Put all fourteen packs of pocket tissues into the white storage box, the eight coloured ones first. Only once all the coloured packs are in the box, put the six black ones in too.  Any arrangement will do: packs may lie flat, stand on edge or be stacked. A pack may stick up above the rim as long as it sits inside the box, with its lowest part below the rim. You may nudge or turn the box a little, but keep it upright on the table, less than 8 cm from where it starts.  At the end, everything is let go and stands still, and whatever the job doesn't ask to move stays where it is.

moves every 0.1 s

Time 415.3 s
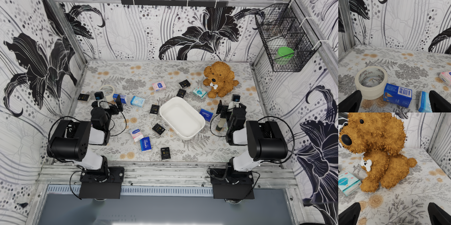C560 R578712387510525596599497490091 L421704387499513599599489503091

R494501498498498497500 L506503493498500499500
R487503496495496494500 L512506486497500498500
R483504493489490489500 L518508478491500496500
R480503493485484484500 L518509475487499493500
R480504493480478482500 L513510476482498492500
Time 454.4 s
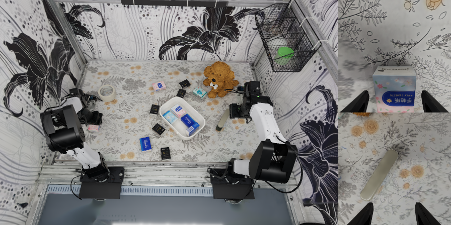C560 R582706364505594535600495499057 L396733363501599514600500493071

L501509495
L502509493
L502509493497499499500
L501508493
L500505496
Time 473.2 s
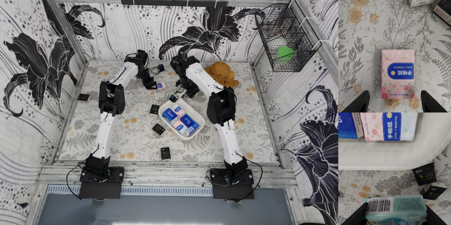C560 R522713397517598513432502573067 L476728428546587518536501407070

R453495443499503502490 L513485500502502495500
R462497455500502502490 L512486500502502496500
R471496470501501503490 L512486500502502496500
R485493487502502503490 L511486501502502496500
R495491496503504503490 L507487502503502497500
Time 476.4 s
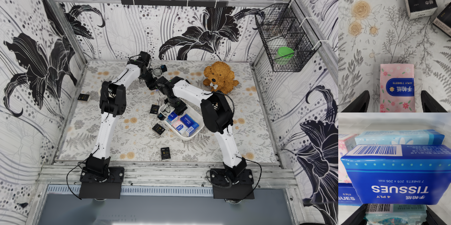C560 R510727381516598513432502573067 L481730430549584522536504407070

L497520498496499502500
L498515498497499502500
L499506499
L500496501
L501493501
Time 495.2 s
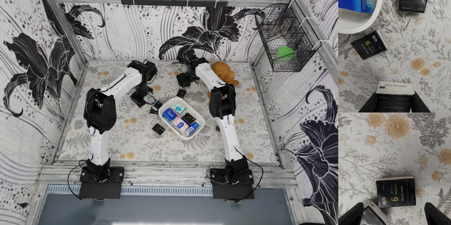C560 R522726432483592534590500544082 L467711379495600500441497419042

R497500511503500504500 L582499486503510497490
R497500511503500504500 L578504485501510499490
R497501510503500504500 L572507483499510500490
R497501509502500503500 L553505486498507501490
R498502507 L535503489498505501490
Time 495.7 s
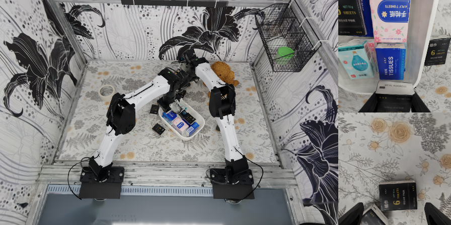C560 R521725433480591536589502545082 L498713373497600504427501432042

R500503505 L515500493
R502503502 L502499498
hold
hold
hold
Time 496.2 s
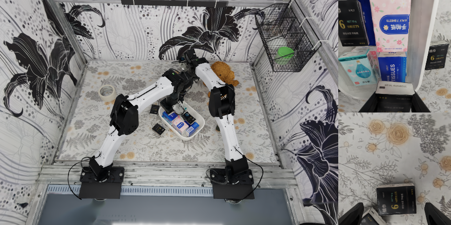C560 R521726434480591536590502544082 L500712371496600503426499433042

hold
hold
hold
hold
hold
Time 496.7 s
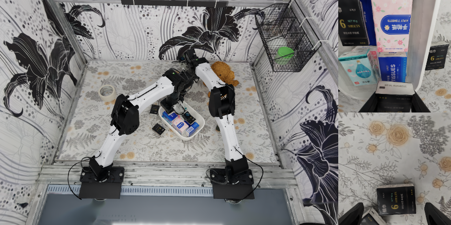C560 R521726435480591536590502544082 L500713372496600502427498432042

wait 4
R500506500 L500510499
R500512501500498500500 L500521498
R500520502 L500527498
R500528502499497500500 L502524500
R501529500498497499500 L506511504504500497490
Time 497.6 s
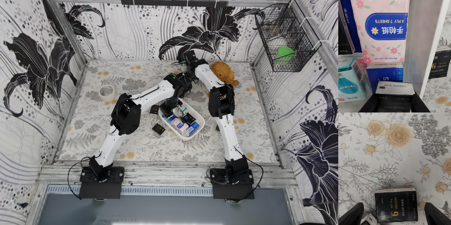C560 R520730436479591537590503544082 L499721370493600499427494432042

R502526499498497499500 L506503504504500497490
R502517498 L505498503503501497490
R502509499 L503497501502501498490
R501505499 L502497500
R502506498 L501497499
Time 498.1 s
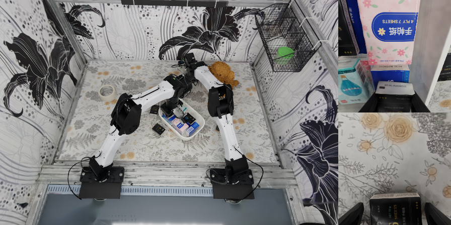C560 R520734436479591536589503545082 L500722371495600501427497431041

R502506498 L501497499
R502506498 L501497499
R502505498 L501494500
R501503498 L501494500
R500502498 L501494500
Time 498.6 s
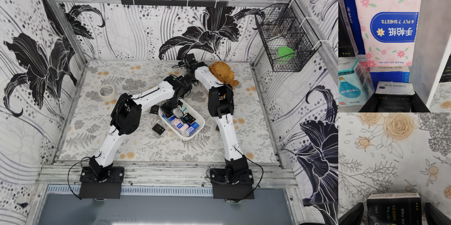C560 R521735435479591535589503546082 L500723371495600501427497431041

L501495500
L500497500
R499498501
R500498501
hold
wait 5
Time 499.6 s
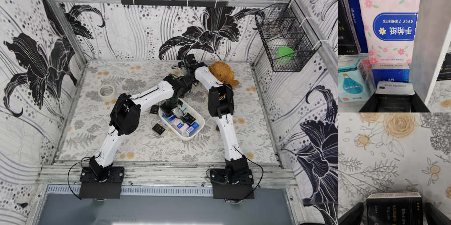C560 R521736435479591534588503547082 L500721371496600502427498432041

R499498500501500501466 L500500500500500500514
R499499500501500500466 L500500500500500500511
R500499500501500500481 L500500500500500500508
R500499500500500500492
R500499499500500500492
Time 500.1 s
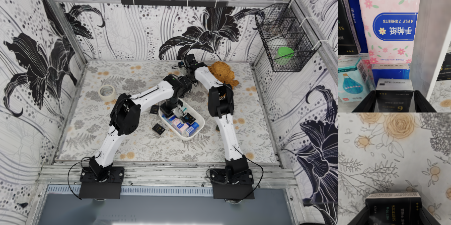C560 R521736435479591535588503547057 L500721371496600502427498432052

R500498499500500500492
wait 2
R500487499 L500490500
R500475499 L500480500
R501453494502500501490 L496464502500498500500
R501433490504500501490 L493453504500497499500
R504430471503498501490 L482464507498490497500
R506429456503497501490 L469480510495483495500
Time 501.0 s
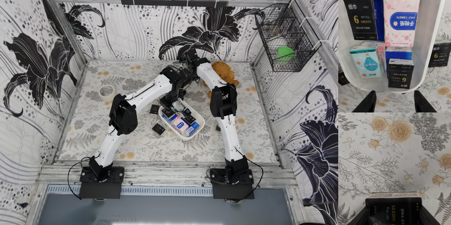C560 R523723430479591535588503547057 L499708374501600504429503429052

R509448436501495500490 L456505517491470490510
R507465428501493500490 L453520523489461483510
R504483421502490500490 L459534529489456479526
R501490421504489501490 L468540534490456477521
R502491422506488501490 L488535528495469481511
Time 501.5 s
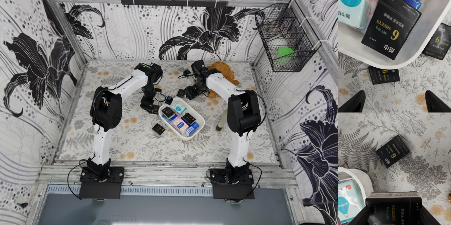C560 R529716395479594527584503554057 L476719381516598492471496404081

R502487425508487502490 L502527520499482486500
R501486429509487502490 L512513514502492491500
R502488431509487502490 L515506508502497493500
R500491448507489501490 L511503506501497496500
R500493464506492500490 L507504503499498497500
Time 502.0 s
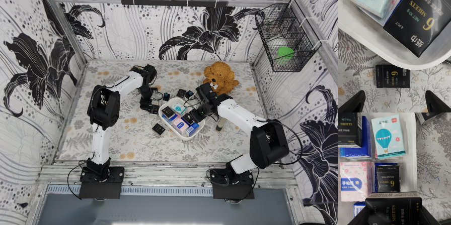C560 R531713365474592530575500566056 L476723385524597495481500402081

R498495485504496500490 L505504501499498498500
R498498494503498500490 L504504501
R499497500 L504504501
R499496502 L502504500
R498495502 L501504499
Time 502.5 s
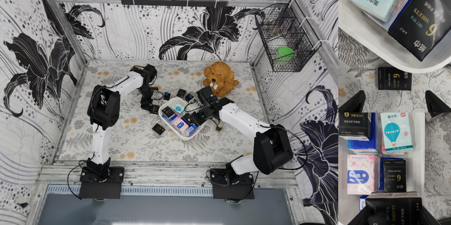C560 R531713362473591530573500568056 L477723386526596496483500402081

R498495502 L500504499
R499495502 L500504499
R500496501 L499504499
R500498501 L499504499
L499504500
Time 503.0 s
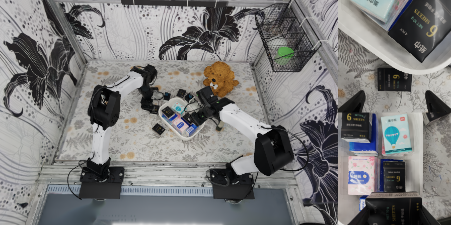C560 R531712363473591532573498568056 L478724386526596495483500401081

L499503500
hold
hold
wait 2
R499506500 L500507500
R499512499 L501515501
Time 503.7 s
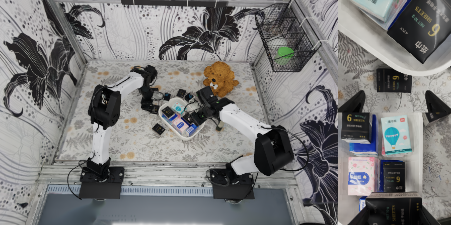C560 R530713363472590532573498569056 L477725386526596495483499401081

R499521498 L502525501500501500500
R500527498 L503531502
R499524500 L503527502
R499520502 L503519503
R498513502 L503508505
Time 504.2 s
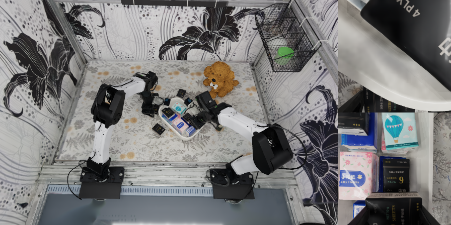C560 R531719362472590533572497569056 L477735385525596493483497402081

R499509502 L503502505
R500507501 L502500503
R501507499 L501501501
R501508498497501499490
R502508498497501499490
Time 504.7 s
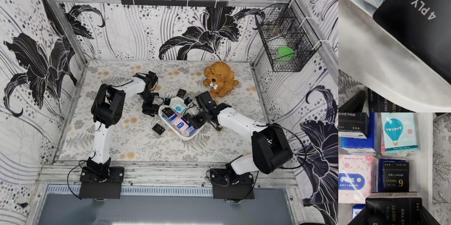C560 R530720362472590533572497569056 L478736386526596495483499402081

R501507498497501499490
R501505498
R501502499
hold
hold
hold
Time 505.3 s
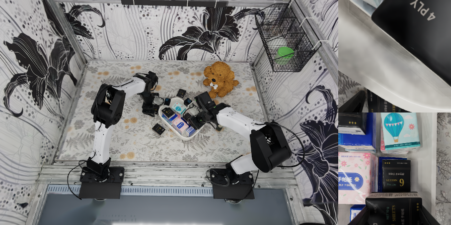C560 R530721362473591532572498569056 L478736386526596495482499402081

R500501500500500500514 L500500500500501500465
R500501500500500500514 L500500500499501500465
R501501500500500500510 L500500500499500500481
R500500500 L500500500500500500491
L500499500500500500491
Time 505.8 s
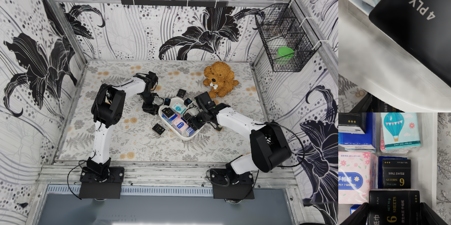C560 R530721362473591532573498569069 L478736386526596494482499402056

L500499500500500500491
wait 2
R500490500 L500490501
R500481500 L499481501
R503465501500501500500 L497457503
R505449503500502501500 L496436504500499500490
R521449503500508501500 L500425500501500500490
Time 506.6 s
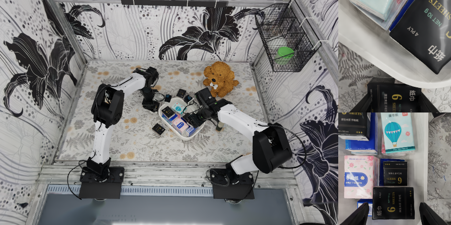C560 R531713363473591532573498568069 L479726387526596493482498402056

R538460499498513500500 L501422494501502500490
R562479495495520496500 L509436480499509501490
R574490494493524493500 L517447472499515502490
R580494497495528491500 L534467459498525502490
R582495497497530490500 L546484451497532503490
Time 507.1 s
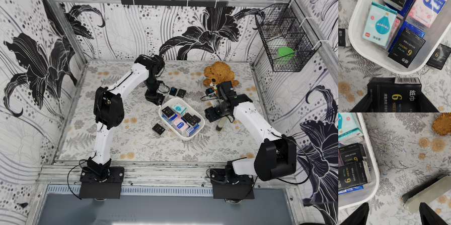C560 R556707365488593534591496542069 L488707382525596491465500406056

R578494498499529492500 L552498449496536503490
R575495497500528493500 L554508450495538503490
R556496497500522496500 L542512459496530502490
R539497496500515499500 L531511467498523500490
R519497496500508500500 L514511480499512500490
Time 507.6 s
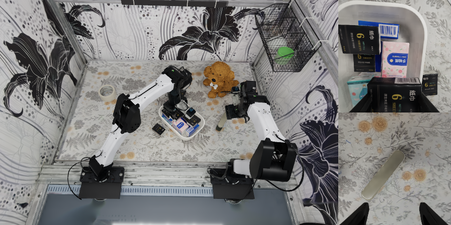C560 R581707365505594534599491510069 L509711363516596478429495429056

R508497497501503500500 L504511494500505499490
R502497498 L499510501
R501497498 L499504504
R500496498 L501498505502500498490
R500496498 L500497504
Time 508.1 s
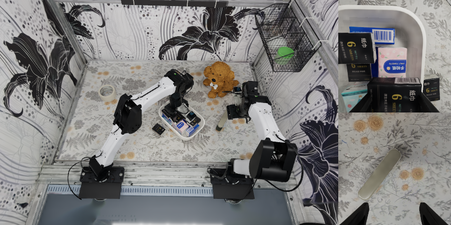C560 R582707365506594534599491509069 L510714362514596476427494432056

R500496498 L499497504
R500497498 L499497503
L499497503
L499497502
L499497501
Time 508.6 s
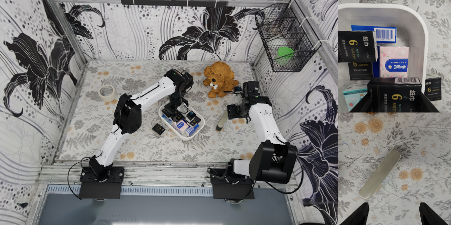C560 R582706364506593536599491508069 L510714363515596477427495431056

L499497500
L499497500
L499497500
L500496500
L500496500
L499505501
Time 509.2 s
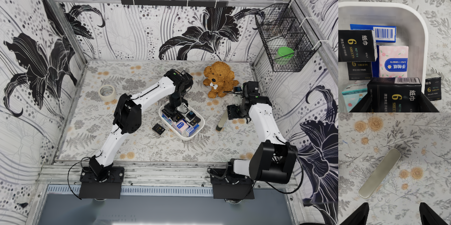C560 R582706364506593535599491508069 L509715363515596477427495431056

L498515502501501499490
L498520502
L501519503
R499490501 L505509505503501497514
R498481502 L506501505503501497512
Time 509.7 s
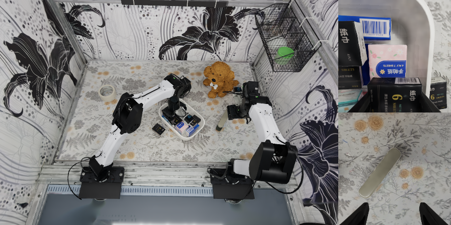C560 R582706363505594534599491508069 L508722362514596476427493432063

R491465508500497499500 L505497504503500497509
R485451516501493497500 L503497502
R472457524499493497500 L502486501
R464471527496494496500 L502476501
R453490532494501498500 L498465502
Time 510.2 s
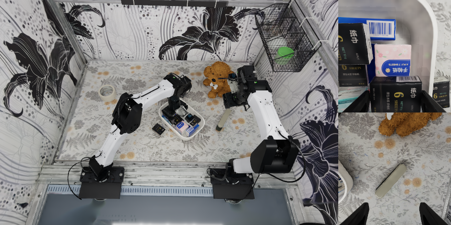C560 R571690373503593537598490518069 L509720363516596478427497432068

R448500538494508499500 L494459501500498500500
R444508544496516501500 L469467504500489504500
R444513548497522502500 L447476507501479507500
R444519549498527503500 L425485512506463509500
R444522550499530504500 L418490521513450510500
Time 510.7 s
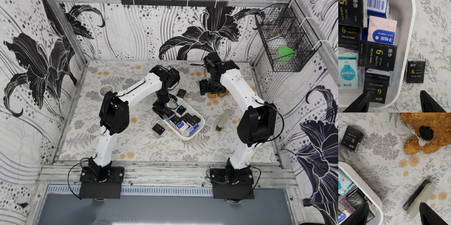C560 R546695391504596529600494505069 L492709365516597483444494417068

R445527548500532504500 L419494528519441508500
R446531546500533505500 L424495535522436505500
R448538543500532504500 L424498538523431500500
R450544541500531503500 L423498541524428496500
R460551532499523501500 L425496540522431493500
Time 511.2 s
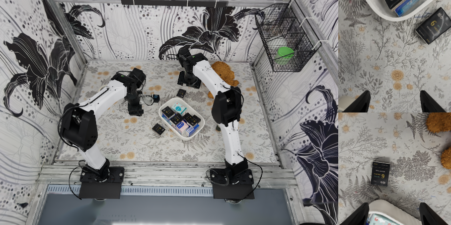C560 R523709410505596527596503472069 L457708371512598515521512403068

R470556523499516499500 L429494540520436490500
R485547511499510497500 L447494535515453491500
R493536509501506497500 L463496528510468493500
R496519508503504497500 L483497520506482496500
R497512507504502497500 L494499514504491498500
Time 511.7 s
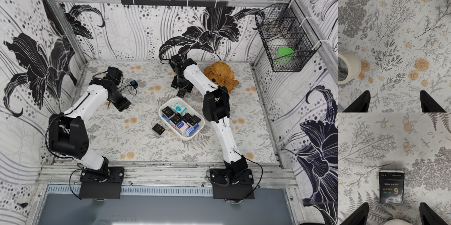C560 R517723414507597524593502463069 L439706379508594532566519427068

R499510505503501497500 L499500509503495499500
R499511503502501496500 L500501508503497500500
R499508503502501496500 L500501507502497500500
R499505503502501497500 L500501507502497500500
R499506503501500497500 L500501506
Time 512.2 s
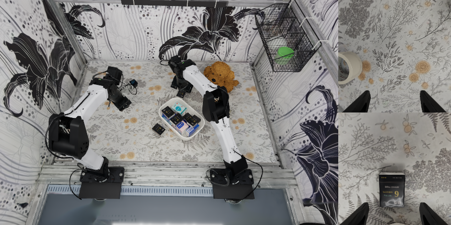C560 R517724414509596525593501462069 L439706380509594534568519429068

R499506502 L500501505
R500505502 L499502503
R500502501 L499503501
L499503501
R500497500 L499503500
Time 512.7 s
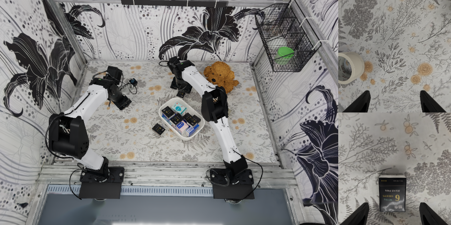C560 R517725415510596525593500462069 L439705381508593536569521430068

L499503500
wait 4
R499506500
R498513500499499500500
R498522500498499499500
R498531499497498499500
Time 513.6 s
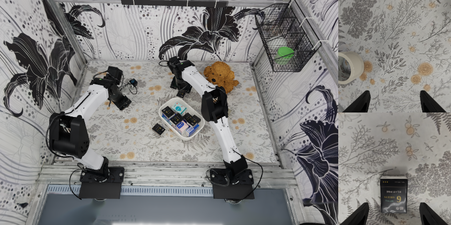C560 R517726416510596526593500462069 L439706381507593535569521430068

R499534498497498499500
R499531497497498499500
R499520499
R498511500
R498508499
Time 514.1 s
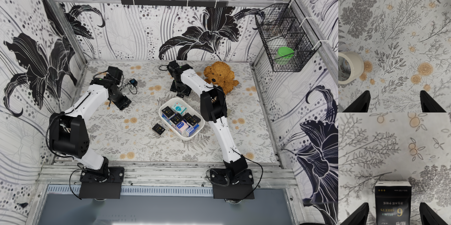C560 R517733415511596524593499462069 L439706381507593535569521430068

R499508498
R499508497
R499508497
R500508497
R499505498
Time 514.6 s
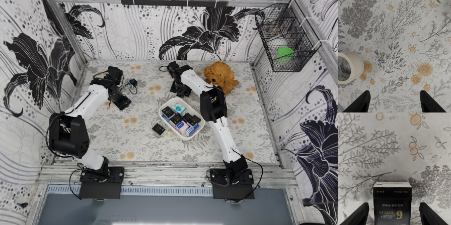C560 R517734415511596524593498463069 L439706381507593535569521430068

R499504499
R499502499
hold
hold
hold
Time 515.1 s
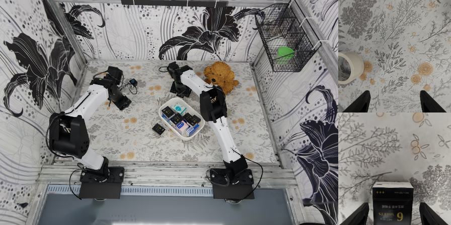C560 R517735415511597523593498464069 L439706381507593535569520430068

hold
hold
R500500500500500500463
R500499500500500500463
R500499500500500500480
R500499500500500500494
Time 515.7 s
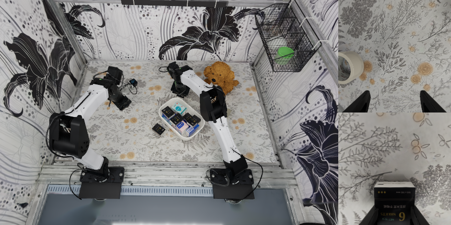C560 R517735415511597523593499464039 L438706381507593535569520430068

R500499500500500500494
R500499500500500500494
R500490500500500500504
R500480499
R500461496502501501500
R500445492503502501500
R502437481503508502500
R503426475504515503500
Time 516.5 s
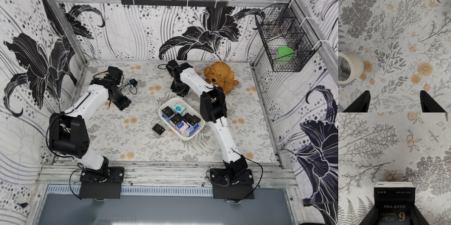C560 R516728411512597521593497463039 L438706381507593535569520430068

R505425465505521503500
R507432457504525503500
R511449441503528500500
R515464429501531498500
R516478427501528498500
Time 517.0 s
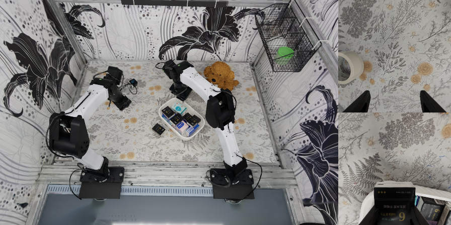C560 R516712390516597516580496441039 L438706381507593535569520430068

R514483433504525499500
R512490456506517500500
R508494478508512501500
R504493497508508501500
R504491504508506501500
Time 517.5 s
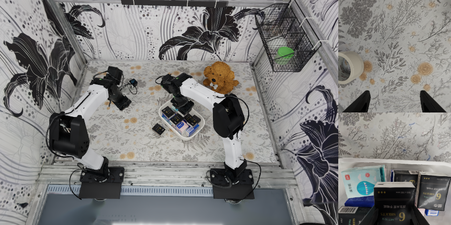C560 R518713373521597512571494430039 L438706381507593535569520430068

R503487506507504501500
R504487504506503501500
R505486503506503500500
R506486503505503500500
R505487502505502500500
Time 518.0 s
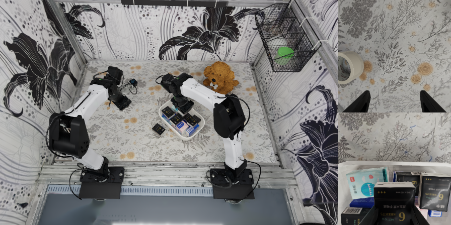C560 R518712374520597516569497428039 L438706381507593535569520430068

R504490501503501500500
R503495500
hold
R501502499
R501502499
R501502499
R501502499
R501502499
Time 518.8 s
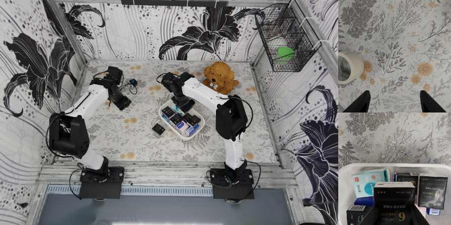C560 R519710374520596518569499428039 L439706381507593535569520430068

hold
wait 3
R501509501
R502517501498500499500
R502527502
R500533504499500499500
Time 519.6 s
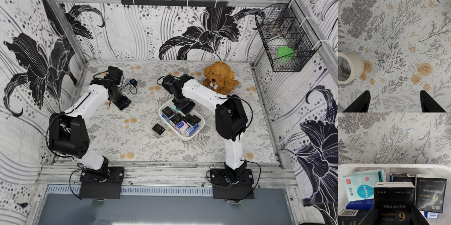C560 R520714373522596516569496428039 L439706381507593535569520430068

R499532505
R497527506
R496517507501500501515
R496510507501500501515
R497508506501500501510
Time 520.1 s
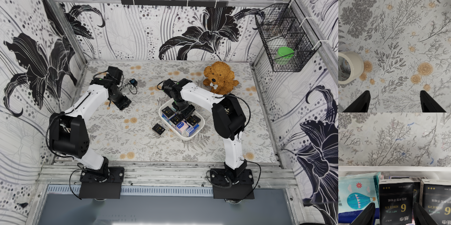C560 R520720373522596515569496428052 L439706381507593535569520430068

R498508505
R499507505
R499507504
R500496503
R500483502
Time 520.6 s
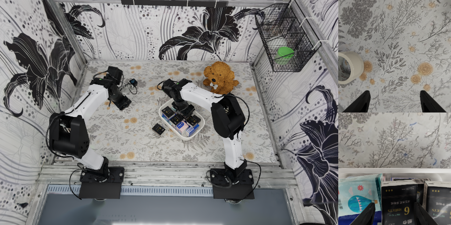C560 R520721374522596516569496427052 L439706381507593535569520430068

R496471500
R492462497500498500500
R474471483499495499500
R459483469498493499500
R439496455498493499517
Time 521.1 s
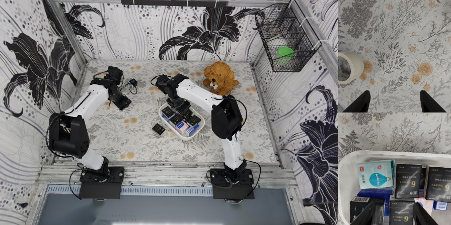C560 R510711371520596519573498432056 L439706381507593535569520430068

R431503450499495500517
R434505455500498501522
R441505460501500501514
R462514472500502501508
R480523482499503500500
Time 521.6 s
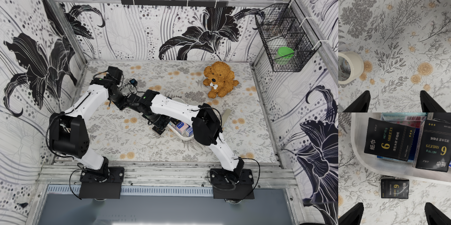C560 R485716356518596522579499439083 L439706381507593535569520430068

R495527491499503499500
R498529497499503500500
R497520498
R496510499
R495502499500502503500
